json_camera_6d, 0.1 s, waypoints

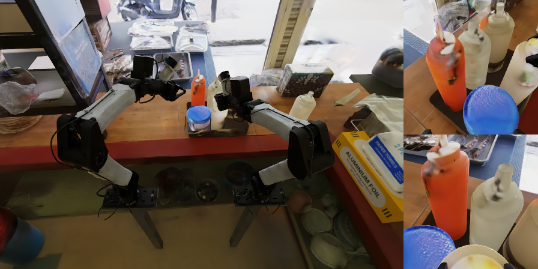R 83 -167 896, -35 -34 87, 92 -31 24, 44. L -96 -192 841, 65 -13 75, 67 57 -47, 62. Camera 796, 1 -65 -76
{"right": {"position": [0.083, -0.167, 0.896], "rotation": [-0.189, -0.886, -0.422, 0.918, -0.312, 0.243], "gripper": 0.044}, "left": {"position": [-0.096, -0.192, 0.841], "rotation": [0.368, -0.808, -0.461, 0.669, 0.574, -0.473], "gripper": 0.062}}

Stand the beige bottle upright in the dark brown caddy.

{"right": {"position": [0.084, -0.158, 0.902], "rotation": [-0.206, -0.904, -0.374, 0.916, -0.313, 0.251], "gripper": 0.060}, "left": {"position": [-0.095, -0.193, 0.840], "rotation": [0.372, -0.807, -0.459, 0.660, 0.578, -0.480], "gripper": 0.062}}
